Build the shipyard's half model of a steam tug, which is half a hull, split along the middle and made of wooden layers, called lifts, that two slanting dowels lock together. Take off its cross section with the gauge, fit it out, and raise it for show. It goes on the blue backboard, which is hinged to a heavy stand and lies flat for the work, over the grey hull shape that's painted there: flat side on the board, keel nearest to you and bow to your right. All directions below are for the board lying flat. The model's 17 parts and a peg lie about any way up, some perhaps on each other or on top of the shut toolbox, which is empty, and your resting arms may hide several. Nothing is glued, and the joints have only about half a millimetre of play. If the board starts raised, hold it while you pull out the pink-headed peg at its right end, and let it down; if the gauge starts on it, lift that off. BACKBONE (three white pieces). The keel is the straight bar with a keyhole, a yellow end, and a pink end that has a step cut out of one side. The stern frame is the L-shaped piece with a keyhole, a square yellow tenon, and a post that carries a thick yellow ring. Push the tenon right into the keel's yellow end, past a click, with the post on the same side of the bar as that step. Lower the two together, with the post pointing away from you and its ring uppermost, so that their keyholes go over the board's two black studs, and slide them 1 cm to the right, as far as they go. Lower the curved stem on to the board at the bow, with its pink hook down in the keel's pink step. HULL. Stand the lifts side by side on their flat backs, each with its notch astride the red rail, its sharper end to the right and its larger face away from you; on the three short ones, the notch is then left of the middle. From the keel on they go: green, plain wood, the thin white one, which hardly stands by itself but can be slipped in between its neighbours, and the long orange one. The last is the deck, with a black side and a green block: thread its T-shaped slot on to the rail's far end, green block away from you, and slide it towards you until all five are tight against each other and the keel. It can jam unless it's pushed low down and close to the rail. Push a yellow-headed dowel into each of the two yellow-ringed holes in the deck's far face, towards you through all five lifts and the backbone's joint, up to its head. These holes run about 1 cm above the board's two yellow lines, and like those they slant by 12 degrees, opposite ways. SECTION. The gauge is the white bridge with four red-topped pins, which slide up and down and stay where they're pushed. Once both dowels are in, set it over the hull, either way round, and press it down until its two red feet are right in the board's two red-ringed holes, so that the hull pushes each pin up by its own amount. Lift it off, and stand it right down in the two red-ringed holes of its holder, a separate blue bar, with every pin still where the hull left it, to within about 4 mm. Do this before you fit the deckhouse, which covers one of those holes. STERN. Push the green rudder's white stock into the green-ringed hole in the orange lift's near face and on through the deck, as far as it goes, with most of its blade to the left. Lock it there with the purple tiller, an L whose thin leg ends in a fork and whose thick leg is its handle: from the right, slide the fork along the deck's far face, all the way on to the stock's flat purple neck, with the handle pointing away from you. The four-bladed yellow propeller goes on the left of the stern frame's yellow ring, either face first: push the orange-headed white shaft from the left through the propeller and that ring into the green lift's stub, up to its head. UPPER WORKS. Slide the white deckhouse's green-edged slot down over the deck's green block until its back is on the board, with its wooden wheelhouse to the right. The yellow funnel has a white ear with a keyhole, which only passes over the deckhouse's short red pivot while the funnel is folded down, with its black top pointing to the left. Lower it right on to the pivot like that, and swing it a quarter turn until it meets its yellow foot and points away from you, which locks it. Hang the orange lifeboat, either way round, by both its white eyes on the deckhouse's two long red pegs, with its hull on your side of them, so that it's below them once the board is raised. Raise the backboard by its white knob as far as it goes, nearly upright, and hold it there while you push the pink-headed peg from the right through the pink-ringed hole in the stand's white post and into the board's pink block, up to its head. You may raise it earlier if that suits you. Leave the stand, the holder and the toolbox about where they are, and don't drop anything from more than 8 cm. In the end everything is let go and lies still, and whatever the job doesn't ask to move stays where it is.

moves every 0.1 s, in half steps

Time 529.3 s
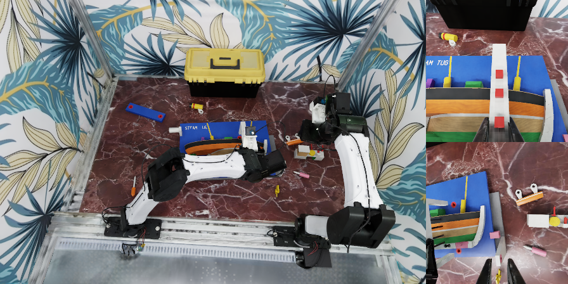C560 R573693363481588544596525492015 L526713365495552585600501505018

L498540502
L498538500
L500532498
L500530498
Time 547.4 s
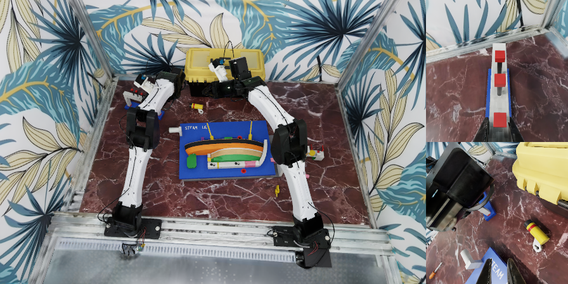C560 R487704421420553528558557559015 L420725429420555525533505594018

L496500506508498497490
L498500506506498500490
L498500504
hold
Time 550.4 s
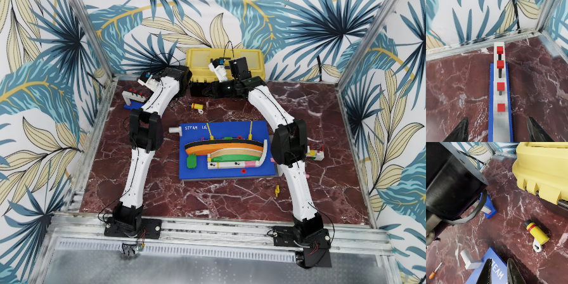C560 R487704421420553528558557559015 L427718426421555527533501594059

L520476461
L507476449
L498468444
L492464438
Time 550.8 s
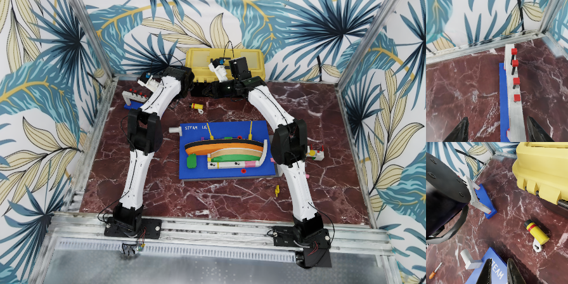C560 R487704421420553528558557559015 L428712419421555526533503594059

L488464437
L491476448
L494488466
L499502480
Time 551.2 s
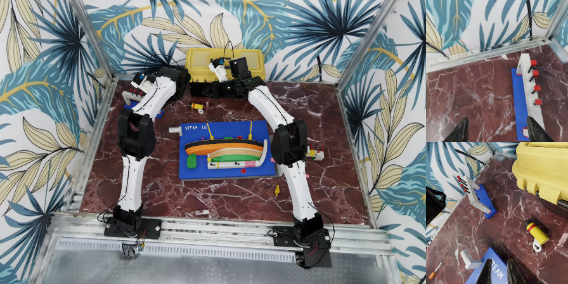C560 R487704421420553528558557559015 L426705410421555526532503595059

L501510484
L501510486
L501504488
L501502486
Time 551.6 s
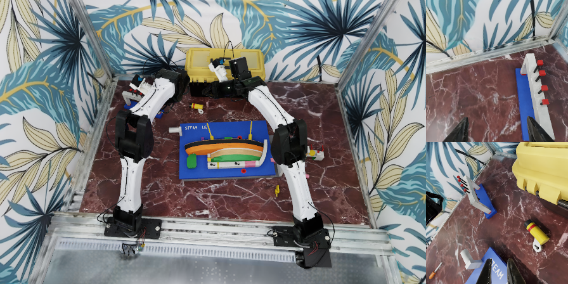C560 R487704421420553528558557559015 L425704408420555525532503595059

L501502488
L501506492
L504510498
L504514500
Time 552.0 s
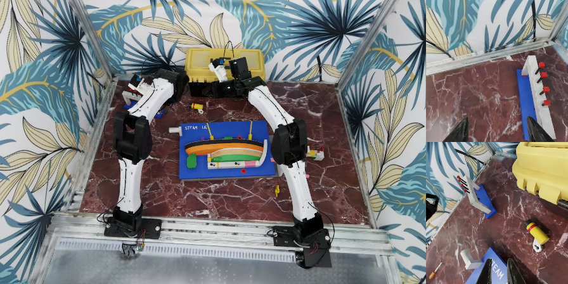C560 R487704421420553528558557559015 L425703406421555525532502595059

L504514500
L504514500
L504514500
L504512500
L504506502
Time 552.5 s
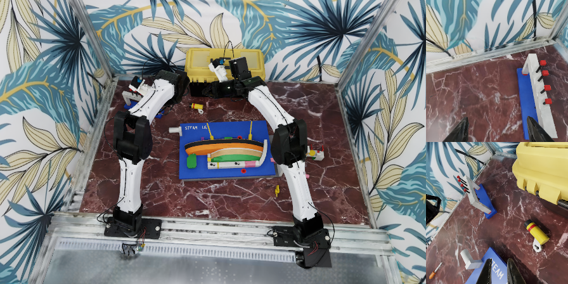C560 R487704421420553528558557559015 L425705406421555526532502595059

L502504502
hold
hold
hold
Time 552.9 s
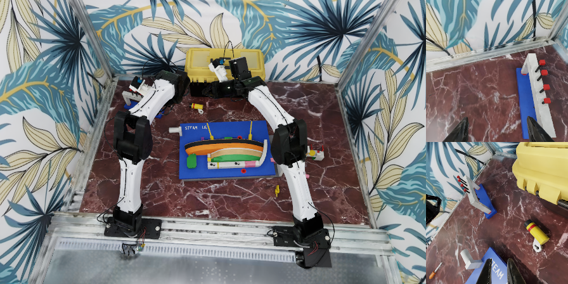C560 R487704421420553528558557559015 L425705406421555526531501595059

R515504481496502494505 L497508484494506496471
R528508464493504490505 L496516466488514493471
R559516424487508479500 L493526428475530482484
R583496394490512473500 L498526406468542468500
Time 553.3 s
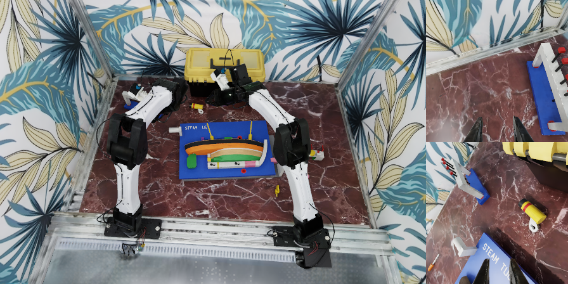C560 R492714413425562523564558551019 L423709397423559525538510592031

R598474379494514470500 L501532390461552456500
R602466377498514468500 L507540391457560451500
R602482379496514466500 L507556389451564451500
R606510375489514461500 L509564387447568451500
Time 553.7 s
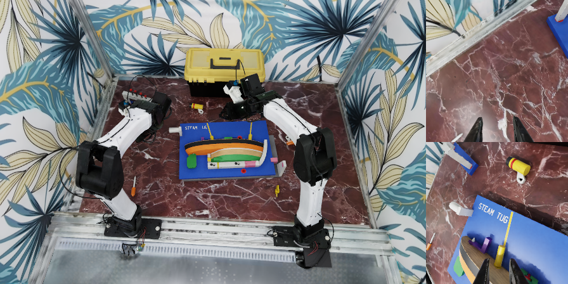C560 R506711393437574524575550542019 L420713375443578527562518577031

R610526371485514459500 L512566383445570449500
R614530366483514457500 L516562379445572449500
R615526364481514457500 L518560375445572449500
R615524362481514459500 L520560368444574447500
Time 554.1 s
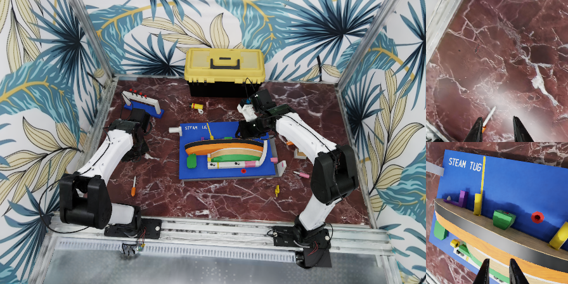C560 R522715373455587520587538532019 L418721355468593517584520551031

R615526360479516457500 L518554373447570451500
R617532356477516457500 L520548378451568453500
R619532356477518457500 L523538398459560457500
R621534354475518456500 L523530414465552462500
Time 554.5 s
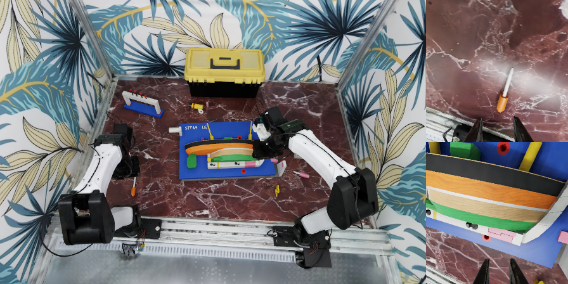C560 R538719353473595514595523523019 L416728337487599499596513524031

R613532362477518457500 L522520438476540467500
R606530373477516461500 L521512457482530475500
R591526392480514465500 L518506475491520481500
R578522405482512471500 L517502487495512484500
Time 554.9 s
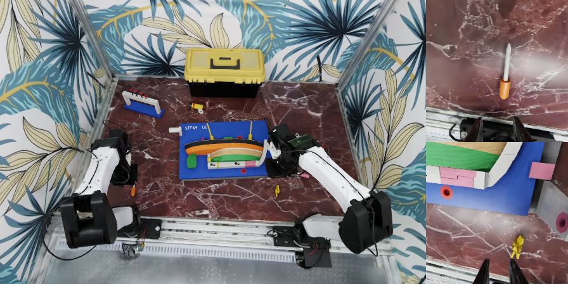C560 R551722336489599507598510514019 L417730331493599492599508510031

R559516428486508477500 L515502491497506486500
R546514443489506481500 L516502493497504488500
R533508460491504487500 L514502493497502488500
R524508470493502490500 L514502493497502488500
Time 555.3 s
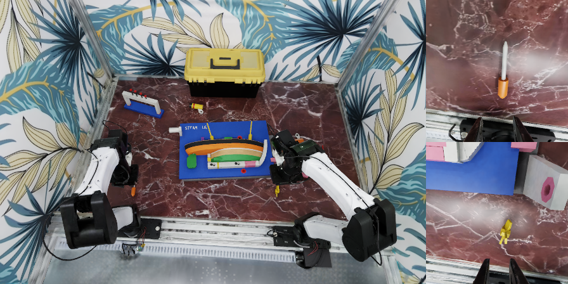C560 R556723331495600504599504512019 L417730331495600491600505508031

R520506475495502492500 L512502495497500490500
R517506477495502492500 L510502495498500494500
R517506477496502494500 L506500498
R517506477496500494500
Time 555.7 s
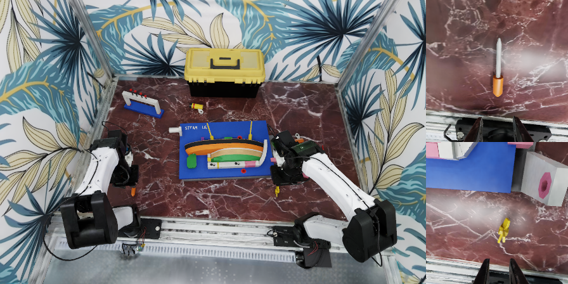C560 R557724330497600503599503511019 L419731330499600491600502508031

R515504481496500494500
R509502487
R504502494
hold
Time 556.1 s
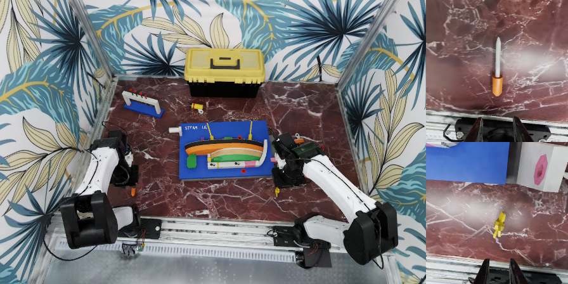C560 R558724328499600501599501511019 L419731330499600490600502508031

hold
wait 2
L498524498500502500500
L498542496
L498552498502504500500
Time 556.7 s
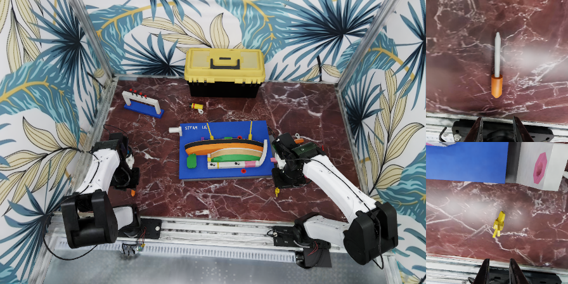C560 R558724328499600501599501511019 L419734328499599487600502507031

L496548506506506500500
L495538516508504499500
L493532518508504499500
L495524516508502501500
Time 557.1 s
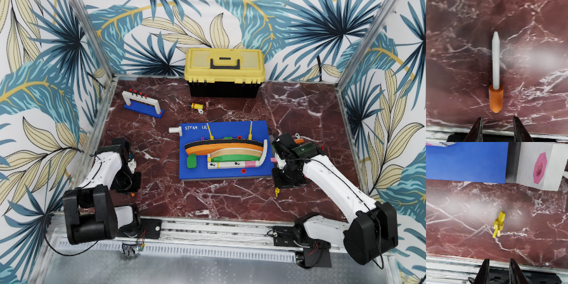C560 R558724328499600501599501511019 L419740327500599487600501506031

L495522514508502501500
L497520512508502501500
L497520512506502502500
L497522510506502500500
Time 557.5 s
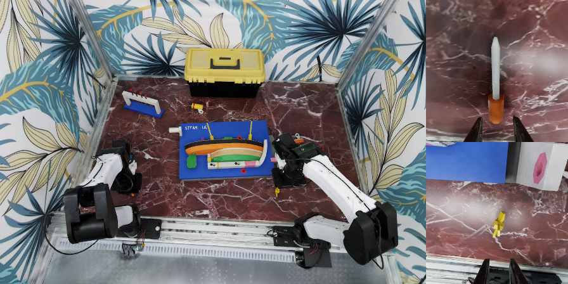C560 R558724328499600501599501511019 L419743327500599488600501506031

L497518510
L497512510
L497506510
L497504510
